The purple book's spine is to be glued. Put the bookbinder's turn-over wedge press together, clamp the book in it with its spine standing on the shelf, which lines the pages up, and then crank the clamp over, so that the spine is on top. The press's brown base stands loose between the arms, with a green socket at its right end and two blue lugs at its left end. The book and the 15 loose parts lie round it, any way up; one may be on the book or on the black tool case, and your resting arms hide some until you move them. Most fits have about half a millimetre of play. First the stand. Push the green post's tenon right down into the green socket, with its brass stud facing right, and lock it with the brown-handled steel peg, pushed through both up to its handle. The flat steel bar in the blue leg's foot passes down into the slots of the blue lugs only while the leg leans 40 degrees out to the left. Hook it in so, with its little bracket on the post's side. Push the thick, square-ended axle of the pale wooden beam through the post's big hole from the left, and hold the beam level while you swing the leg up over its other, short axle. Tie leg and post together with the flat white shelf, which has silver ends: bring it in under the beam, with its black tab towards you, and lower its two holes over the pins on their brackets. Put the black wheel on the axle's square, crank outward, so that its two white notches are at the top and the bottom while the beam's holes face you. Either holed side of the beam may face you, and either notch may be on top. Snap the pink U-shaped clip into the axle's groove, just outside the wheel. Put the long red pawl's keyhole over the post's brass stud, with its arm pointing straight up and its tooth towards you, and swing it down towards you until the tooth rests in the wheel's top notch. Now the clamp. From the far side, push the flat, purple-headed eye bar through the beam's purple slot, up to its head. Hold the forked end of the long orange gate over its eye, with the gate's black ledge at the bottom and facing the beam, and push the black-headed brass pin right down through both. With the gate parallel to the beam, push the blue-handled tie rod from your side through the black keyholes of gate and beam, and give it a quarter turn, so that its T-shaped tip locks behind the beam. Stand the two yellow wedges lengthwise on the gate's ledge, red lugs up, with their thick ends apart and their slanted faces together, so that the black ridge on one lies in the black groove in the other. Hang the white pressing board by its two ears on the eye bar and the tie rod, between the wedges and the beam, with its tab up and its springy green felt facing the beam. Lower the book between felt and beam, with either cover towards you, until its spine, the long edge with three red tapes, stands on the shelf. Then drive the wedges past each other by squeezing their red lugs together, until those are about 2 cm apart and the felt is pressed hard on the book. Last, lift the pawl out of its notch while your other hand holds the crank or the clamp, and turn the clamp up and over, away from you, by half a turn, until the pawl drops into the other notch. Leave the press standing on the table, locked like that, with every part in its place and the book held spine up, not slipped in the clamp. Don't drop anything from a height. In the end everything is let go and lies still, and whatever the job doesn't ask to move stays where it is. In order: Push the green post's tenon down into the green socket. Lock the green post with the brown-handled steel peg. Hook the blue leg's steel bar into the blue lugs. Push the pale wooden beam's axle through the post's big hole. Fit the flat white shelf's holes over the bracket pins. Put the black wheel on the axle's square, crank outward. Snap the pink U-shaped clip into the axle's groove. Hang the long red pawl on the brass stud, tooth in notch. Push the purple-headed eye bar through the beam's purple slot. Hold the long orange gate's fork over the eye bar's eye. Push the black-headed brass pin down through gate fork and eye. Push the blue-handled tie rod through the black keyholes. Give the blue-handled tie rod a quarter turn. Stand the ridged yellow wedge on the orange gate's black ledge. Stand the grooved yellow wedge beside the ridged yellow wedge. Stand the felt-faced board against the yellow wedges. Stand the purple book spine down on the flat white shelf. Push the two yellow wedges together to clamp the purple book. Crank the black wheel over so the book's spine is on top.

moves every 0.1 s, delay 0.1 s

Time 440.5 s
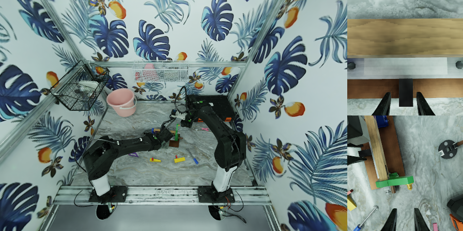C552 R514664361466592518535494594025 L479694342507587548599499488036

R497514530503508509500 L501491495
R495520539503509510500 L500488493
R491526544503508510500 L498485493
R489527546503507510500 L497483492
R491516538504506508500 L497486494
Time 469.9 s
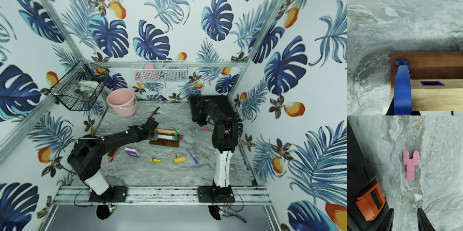C552 R554688377507599508480510403034 L460688354506587549599500488013

R516500493489502491500
R516500495490502491500
R515500492490502492500
R513499490491502493500
R511498489493501495500
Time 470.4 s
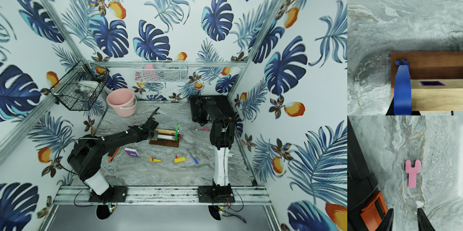C552 R557689378513599501479504402034 L460688354507587549599499488013

R509498490495501495500
R508498491495501496500
R508498492496501496500
R506498493497501497500
R505499496498501498500
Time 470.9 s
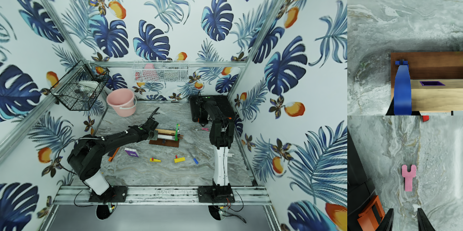C552 R558689376516599498479501402034 L460688354507587549599499488013

R502499498
hold
hold
hold
hold
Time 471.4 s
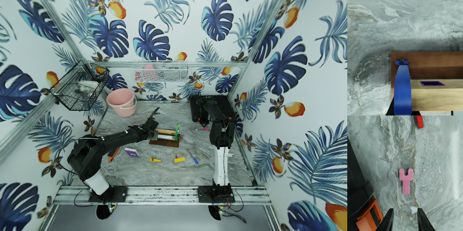C552 R559688375517598496478500402034 L460688354507587549599499488013

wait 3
R500505501
R500509500
R501518500
R501524498
R502524499
R502517501
R502515503
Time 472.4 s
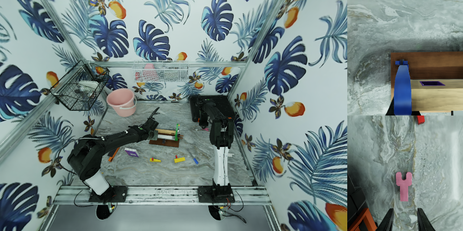C552 R559695375517598495478499402034 L460688354507587549599499488013

R501514502
R501515500
R501514499
R501514499
R501514499
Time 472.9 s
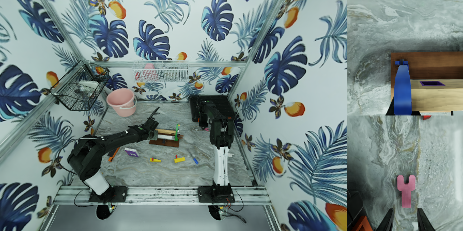C552 R560698375517598497478501402034 L460688354507587549599499488013

R501513498
R501512498
R501510498
R501508498
R501507497
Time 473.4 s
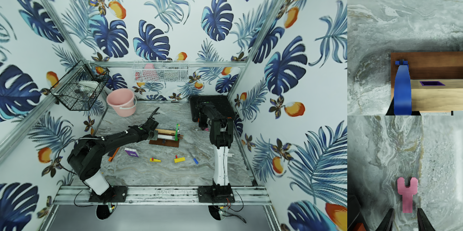C552 R560700376517598497478501403034 L460688355507587549599499488013

R501506497
R501506497
R501504498
R500502499
hold
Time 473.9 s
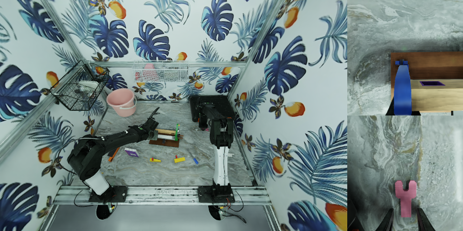C552 R560701375517598497477501403034 L460688355507587549599499488013

hold
hold
R499499500500499500466
R499499500500499500466
R499499500500499500486
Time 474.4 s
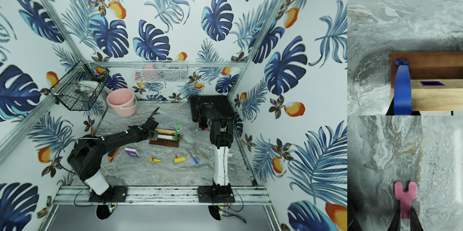C552 R560702375517598497478500402013 L460688355507587549599499488013

R499500500500500500487
R499499500500500500487
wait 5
R500493500
R500487500
R499475499501500501490
R497463500503500503490
R491463496508499508490
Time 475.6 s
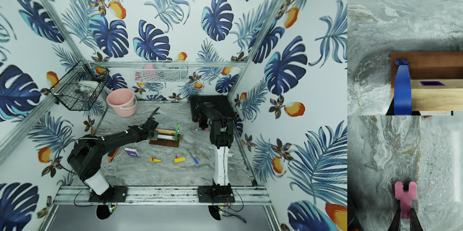C552 R560700374517598495479499402013 L460688355507587549599499488013

R485463493513498512490
R479466490518497517490
R476471494522497520490
R473477498524497522490
R472479502525496523490
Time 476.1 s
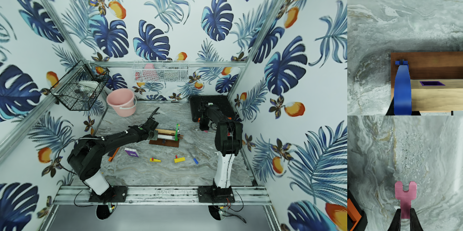C552 R554693365500600507480507402013 L460688355507587549599499488013

R471477504526495523490
R470475506527494523490
R470473505528492523490
R470472505528491523490
R470471505529490522490
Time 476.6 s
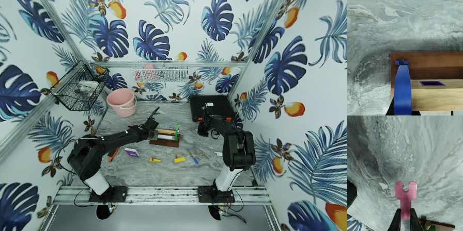C552 R545691358474593526481522404013 L460688355507587549599499488013

R470470504529490522490
R470469503529488522490
R470468503529487521490
R471466503530486521490
R470465501530485520490
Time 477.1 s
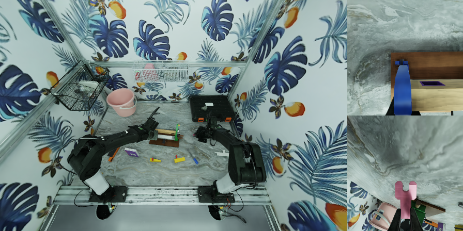C552 R535689352450576541483538409013 L460688355507587549599499488013

R470464500530484520490
R470462499531483519490
R470462498532482518490
R470461495532481518490
R470460494532481517490
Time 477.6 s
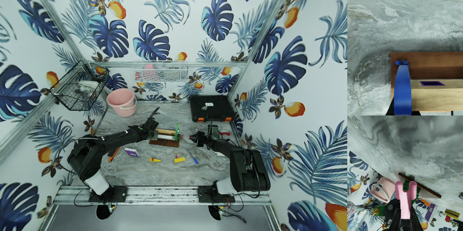C552 R527686346430554546486554417013 L460688355507587549599499488013

R470460492533480517490
R469460490532479516490
R469463488531478515490
R471466486530478514490
R474467486528480513490
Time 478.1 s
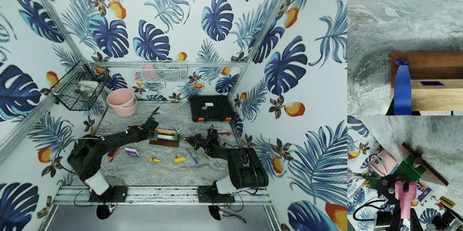C552 R518681342414530541491571431013 L460688355507587549599499488013

R480470488524484510490
R482471491522485509490
R484473492521487508490
R485478492518488507490
R488480493515490506490
